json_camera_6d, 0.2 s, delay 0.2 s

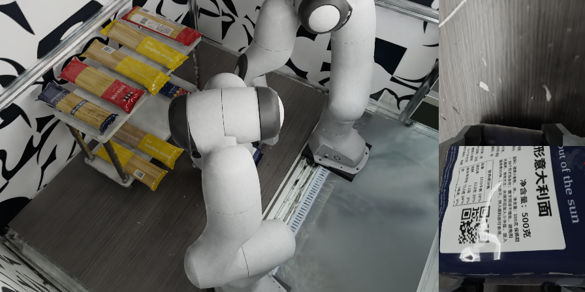R 120 -7 1355, 3 81 59, -83 -31 47, 45. L 36 114 1280, 33 40 86, -83 -31 46, 45. Camera 1177, -2 -53 -84
{"right": {"position": [0.120, -0.007, 1.355], "rotation": [-0.558, 0.499, -0.663, -0.829, -0.309, 0.465], "gripper": 0.045}, "left": {"position": [0.036, 0.114, 1.280], "rotation": [-0.446, 0.866, -0.228, -0.833, -0.308, 0.460], "gripper": 0.045}}

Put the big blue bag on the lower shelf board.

{"right": {"position": [0.114, -0.022, 1.321], "rotation": [-0.560, 0.490, -0.668, -0.828, -0.308, 0.468], "gripper": 0.045}, "left": {"position": [0.036, 0.089, 1.254], "rotation": [-0.446, 0.868, -0.219, -0.830, -0.310, 0.463], "gripper": 0.045}}
